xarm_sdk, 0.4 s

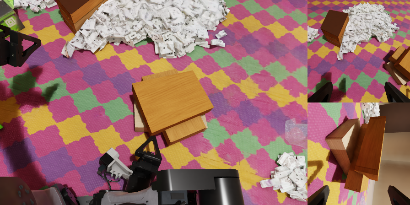R 149 -30 105, 91 -27 -30, 27 -17 95, 92. L 349 263 329, 70 -41 -58, -45 -89 9, 83. Camera 0 8 716, 44 -9 -90, -3 -100 8
right.set_servo_cartesian([149.1, -30.2, 105.2, 107.8, -4.6, 72.0])
right.set_gripper_position(850)
left.set_servo_cartesian([349.1, 262.8, 329.1, 171.0, -54.2, -19.3])
left.set_gripper_position(765)

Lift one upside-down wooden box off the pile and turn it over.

right.set_servo_cartesian([150.7, -32.2, 113.0, 105.7, -2.6, 73.2])
left.set_gripper_position(761)
